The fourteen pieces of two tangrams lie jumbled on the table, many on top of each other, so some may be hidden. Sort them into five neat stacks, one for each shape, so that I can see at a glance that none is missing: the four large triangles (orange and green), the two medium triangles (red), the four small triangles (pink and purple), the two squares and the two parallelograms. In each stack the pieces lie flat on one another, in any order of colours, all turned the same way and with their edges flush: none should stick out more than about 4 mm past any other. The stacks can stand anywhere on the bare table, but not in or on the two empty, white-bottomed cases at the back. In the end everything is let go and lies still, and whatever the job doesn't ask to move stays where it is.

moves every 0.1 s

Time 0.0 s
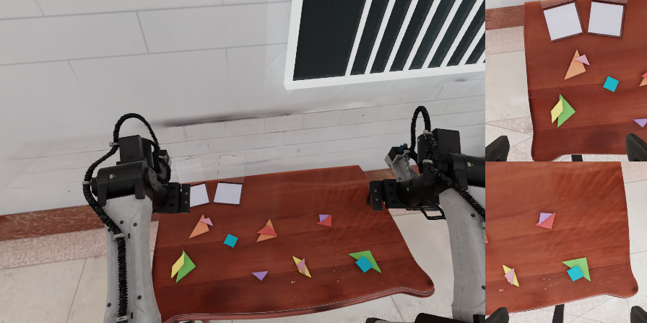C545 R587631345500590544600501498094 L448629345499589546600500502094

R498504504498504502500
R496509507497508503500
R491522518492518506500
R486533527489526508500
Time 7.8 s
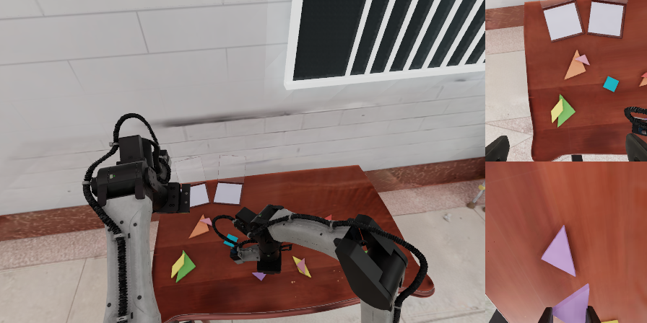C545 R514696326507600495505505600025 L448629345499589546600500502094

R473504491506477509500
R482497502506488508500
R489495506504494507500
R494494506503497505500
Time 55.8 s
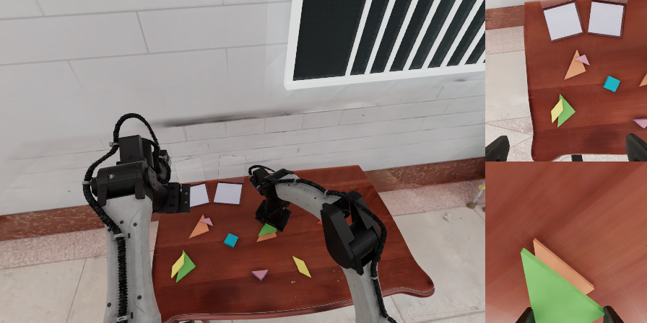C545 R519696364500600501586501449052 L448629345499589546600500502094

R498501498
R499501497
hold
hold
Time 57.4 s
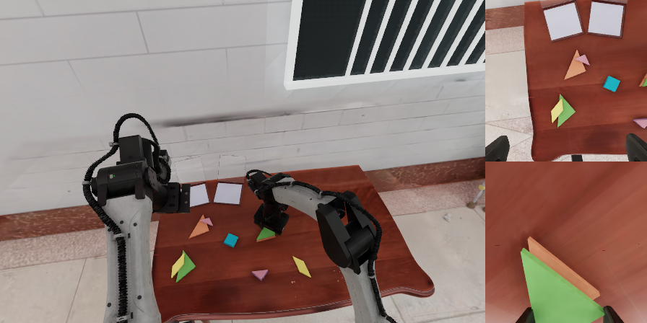C545 R518699362500600499587500450052 L448629345499589546600500502094

R500509501
R500508501
R500508500
R500508500
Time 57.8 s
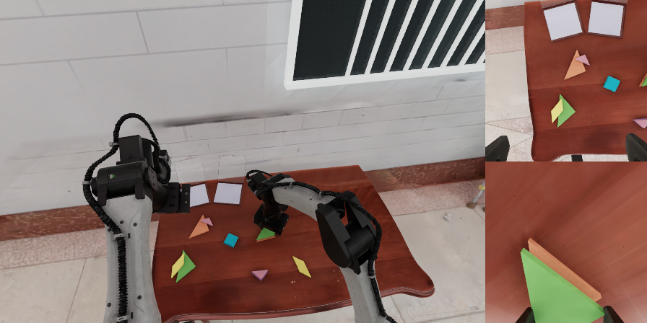C545 R518700362500600500586500450052 L448629345499589546600500502094

R501507500
R500505501
R500502501
hold
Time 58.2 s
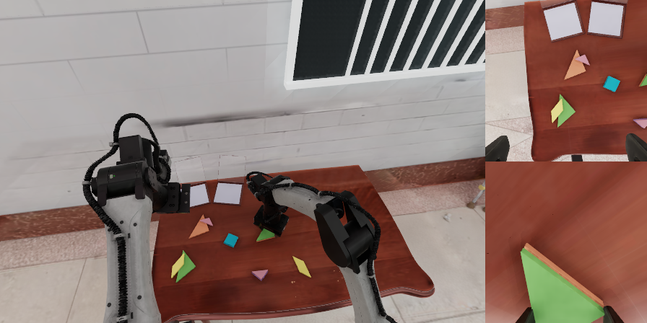C545 R518702363500600500586500450052 L448629345499589546600500502094

hold
hold
hold
R501499500500499499514 L499504499499503501500
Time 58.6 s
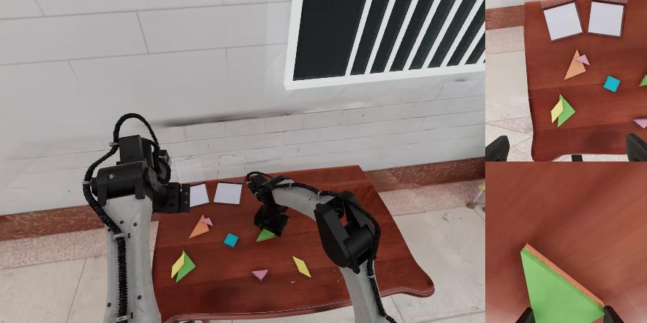C545 R518702363500600500586500450055 L448629345499589546600500502094

R501499500500499499514 L498509499498506502500
R501479500500499500509 L496523497495515504500
R501458500 L494536496492522506500
R506442499500500500500 L493550496491527506460
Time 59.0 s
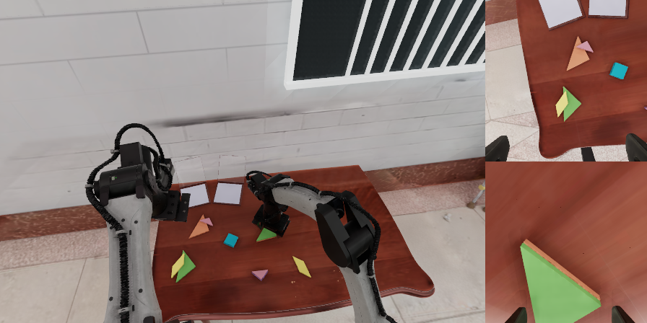C545 R518699363500600499586499450066 L446638343501592538599503490085

R510431499501502500500 L493557497492531505460
R537432493501507500500 L493566498492532503463
R561433488500512500500 L492570500494533502484
R586444486500520500500 L492578503495534501492
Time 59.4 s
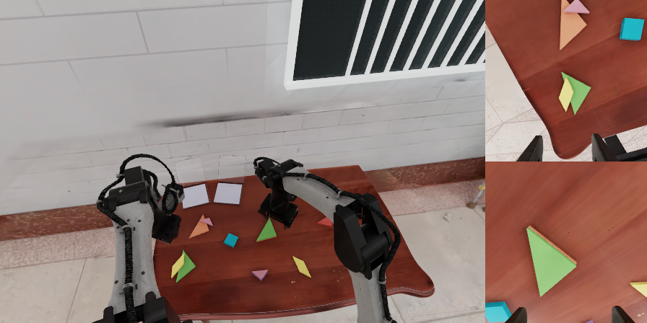C545 R523685362499600501584501446066 L444657339506597525594503467040

R599458483499524499500 L491585504495535500500
R600473479498526499500 L492583505496529498500
R595481480499527499500 L492578506498523497500
R593485481500529500500 L494557507500515497500
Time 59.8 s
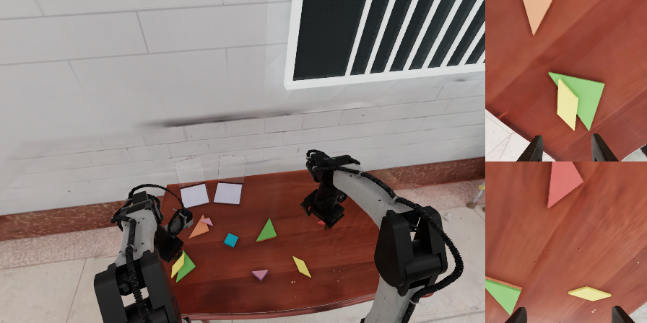C545 R559677357500600499561499421066 L441687337513599510581495442040

R592487482501531500500 L495541508502509497500
R591488483501532500500 L498521508503506498500
R590489483502532500500 L501511505503503497500
R581489484502529499500 L503506501501502497500
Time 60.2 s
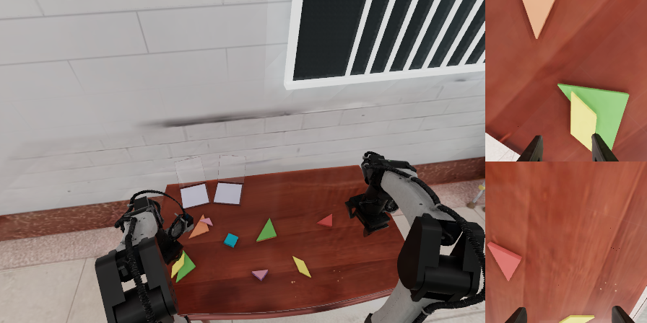C545 R590676352499600498527498404066 L439693340513598512578498438040

R573489484502526499500 L505505497500502496500
R551489488502518499500 L506506495499501496500
R536489493502513499500 L506506495498501496500
R519489499502506499500 L505505495498501496500
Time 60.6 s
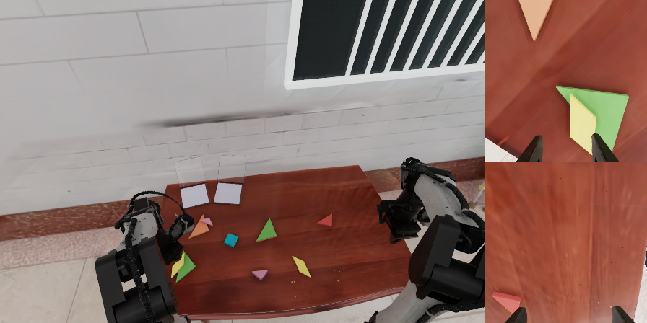C545 R606676347499600499506499400066 L439694340514598512577497437040

R510489501501502499500 L503503497499501497500
R506491500 L503501497
R505492499 L502500498
R505492498 L502500498
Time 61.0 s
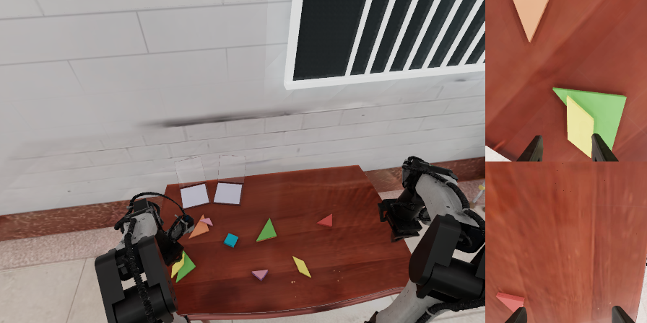C545 R607675348500600500505500400066 L440695340516598512577495436040

R505492498 L501500498
R504493498 L501500498
R502496498 L501500498
R501498498 L501500498
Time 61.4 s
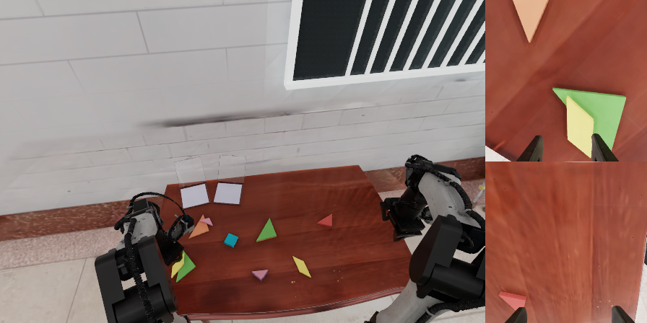C545 R608673347500600500504500400066 L440695340516598512577495436040

L501500498
L501500498
hold
hold
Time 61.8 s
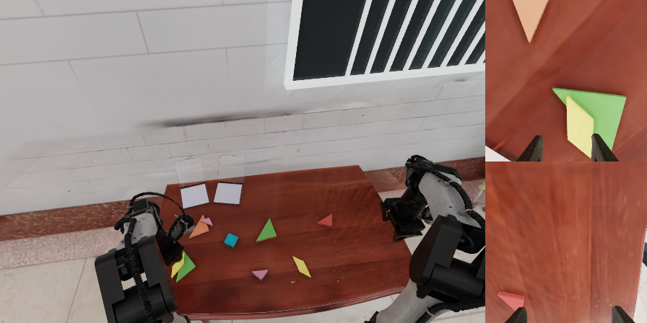C545 R608673347499600499505499400066 L440695340516598512577495436040

L501500498
hold
hold
hold
hold
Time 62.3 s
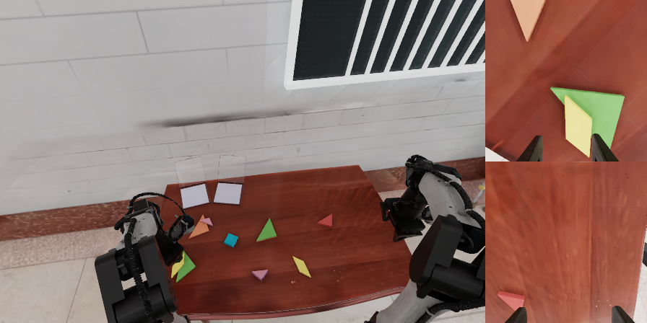C545 R608673347500600499505499400066 L440695339517598512577494436040

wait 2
L500505496497500499500
L500511492495500499500
L500516489493500498500
L500518488492500498500
L498516491493500498500
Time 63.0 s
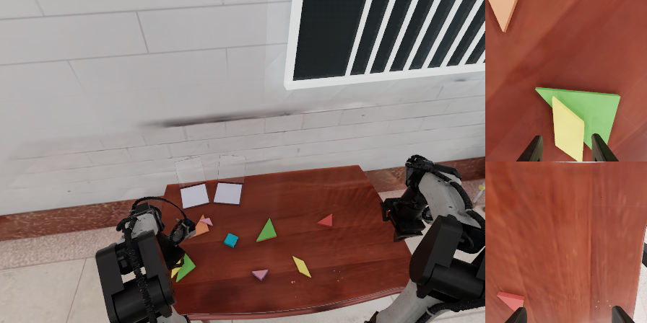C545 R608673347500600499505499400066 L441699337520598505577488437040

L498513492494500499500
L497510494495500500500
L497507495496500500500
L497505496497500501500
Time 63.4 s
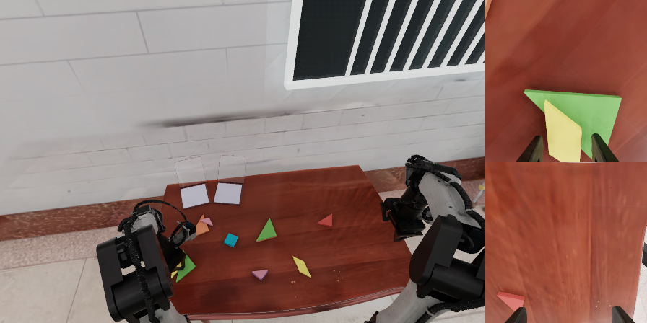C545 R608673347500600499505499400066 L441701335522598501576484438040

L496503497
L496502497
L496502497
L496502497
L496502497
L496502498
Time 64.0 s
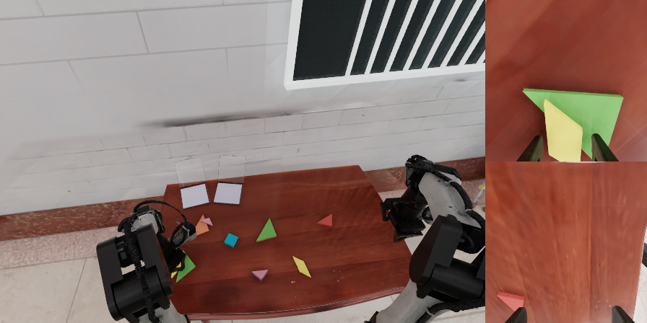C545 R608673347500600499505499400066 L441702335521598500577483438040

L497501498
hold
hold
hold
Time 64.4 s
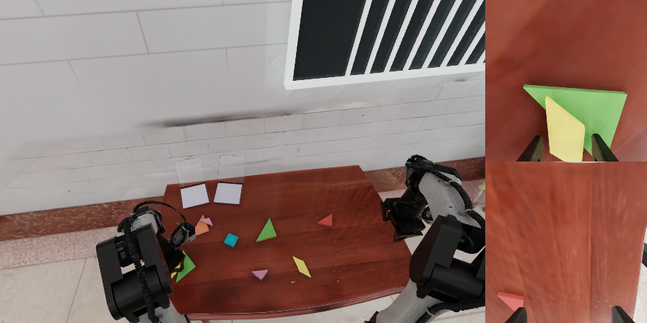C545 R608673347500600499505499400066 L440702335520598499577484438040

hold
hold
L500500501500500500481
L500500501500500500481
L500500501500500500490
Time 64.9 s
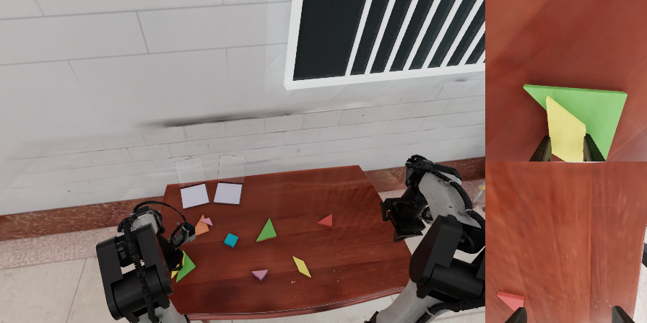C545 R608673347500600499505499400066 L440702335520598499577484438026

L500500501
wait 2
L500482501500500500506
L500464501
L505458502500497500500
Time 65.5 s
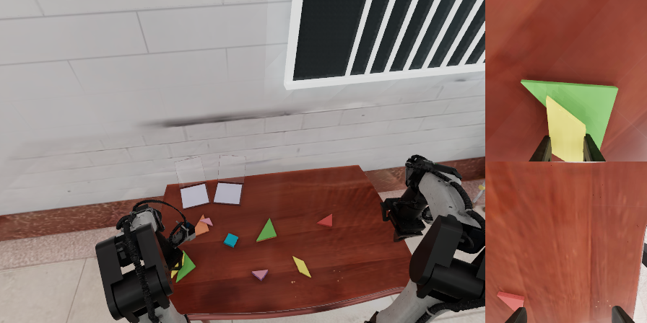C545 R608673347500600499505499400066 L440699334521598497576482438026

L510457503502494502500
L535468500499485502500
L557478500496476503500
L577486502496474504500
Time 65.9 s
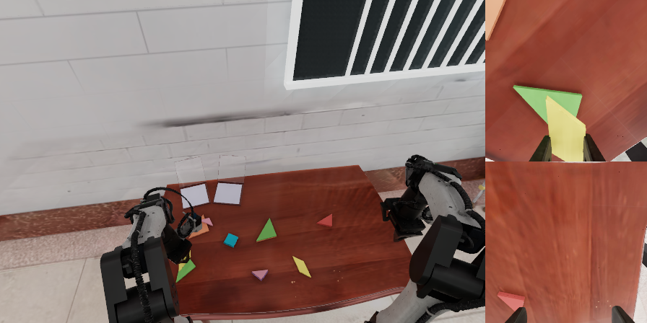C545 R608673347500600499505499400066 L451690335518598498582484445026

L584493498496472505500
L584496499497470506500
L583496504500468506500
L583496509502465506500
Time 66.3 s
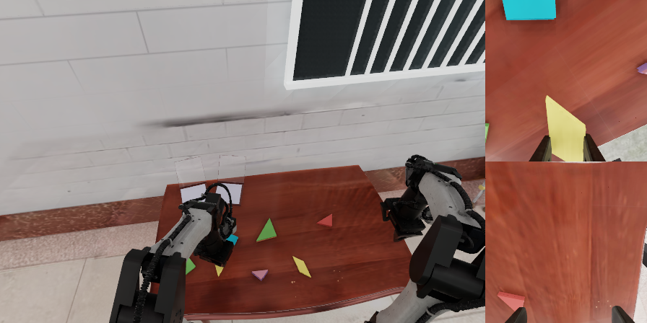C545 R608673347500600499505499400066 L480690330512599491590485460026

L584496515504462506500
L587495522506458506500
L590495524507456505500
L592498522507452504500
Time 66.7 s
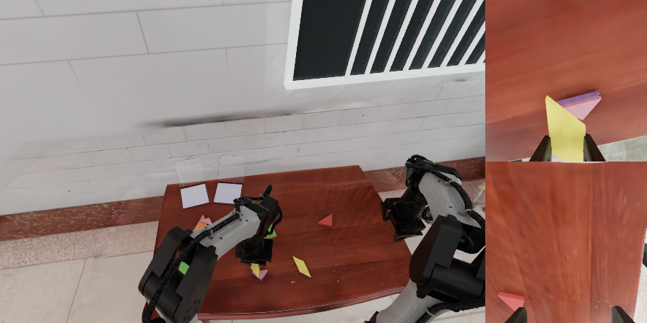C545 R608673347500600499505499400066 L508690330504600492599495488026

L592501519507450504500
L584509514506458503500
L574514510505467503500
L551514506504478503500
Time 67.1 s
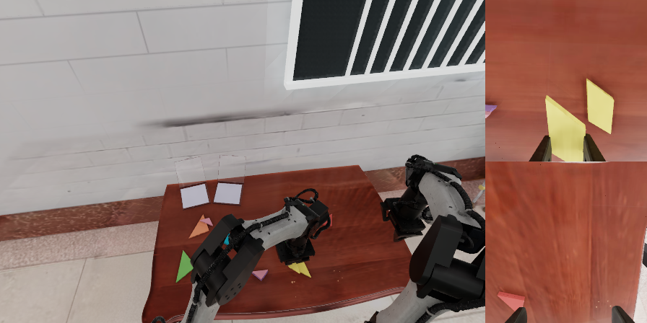C545 R608673347500600499505499400066 L535694332502600496598499520026

L536510506504487503500
L518503504504492502500
L510498504504495501500
L505496502503497500500
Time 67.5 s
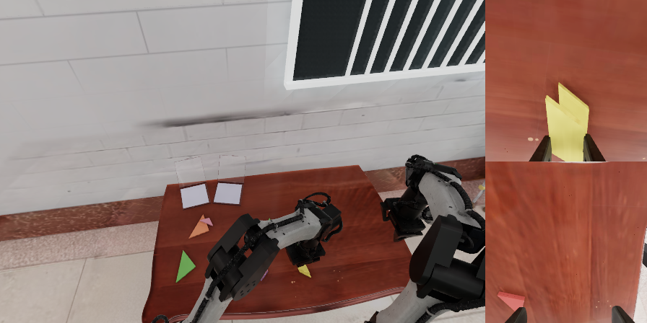C545 R608673347500600499505499400066 L540697333500600497596501528026

L505496502503498500500
L506496503503499500500
L506496503503499500500
L506497502503499499500
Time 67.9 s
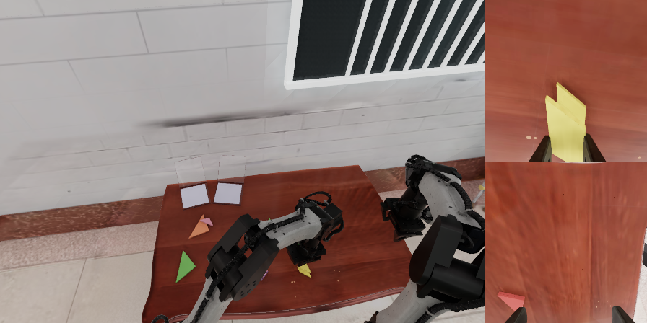C545 R608673347500600499505499400066 L541696333500600498596500529026

L504500501
L502501500
hold
hold
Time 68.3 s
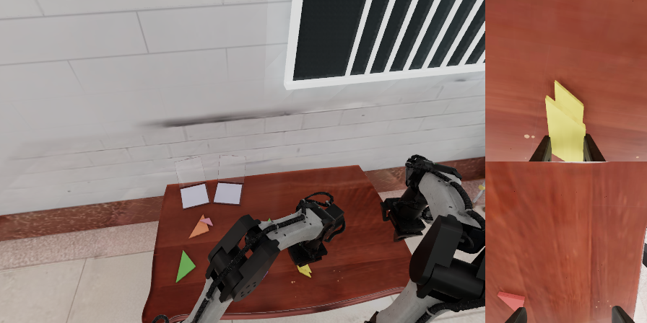C545 R608673347500600499505499400066 L541696333500600499596500530026

hold
hold
hold
hold
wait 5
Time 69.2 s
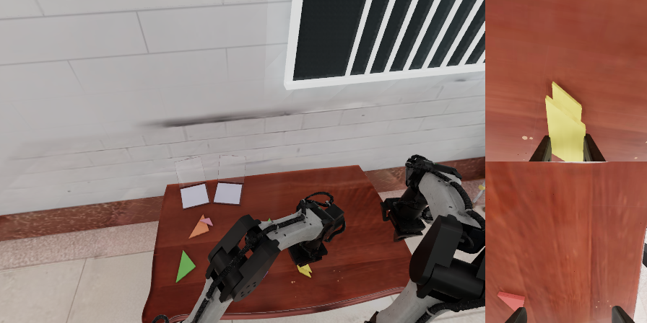C545 R608673347500600499505499400066 L541696333500600500596500530026

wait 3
L501504499
L502508497
L502511497
L502513497
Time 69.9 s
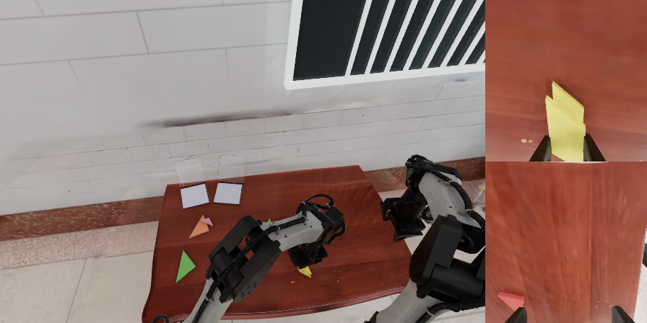C545 R608673347500600499505499400066 L541698332500600500596500529026

L502512499
L502512500
L502510501
L501509501
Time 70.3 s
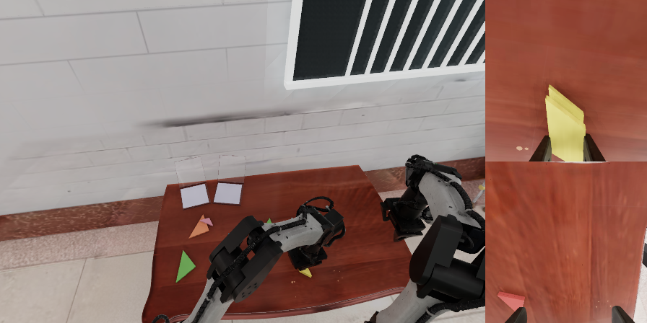C545 R608673347500600499505499400066 L542700332501600500596499528026

L500507500
L500506500
L500505500
L500505500
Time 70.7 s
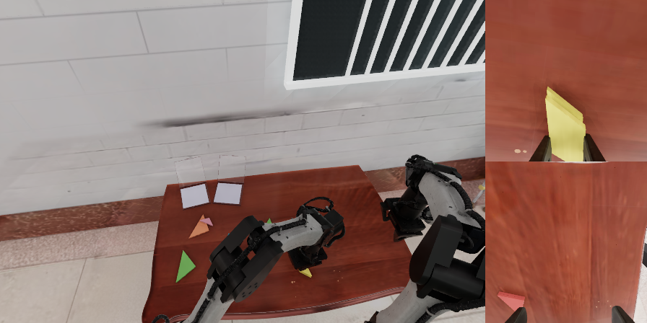C545 R608673347500600499505499400066 L542701332501600500596499529026

L500505500
L500504500
hold
hold
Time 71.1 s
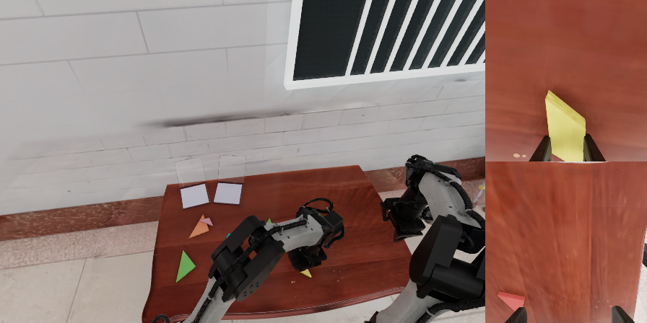C545 R608673347500600499505499400066 L542702332500600500596500529026

hold
hold
L500499500500501500514
L500499500500501500514
L500499500500501500509
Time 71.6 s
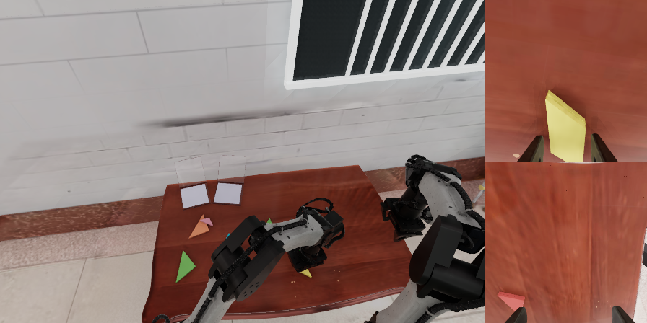C545 R608673347500600499505499400066 L542702332500600500596500529038

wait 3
L500483500
L500466500
L495459503500499501500
L488458503499498501500
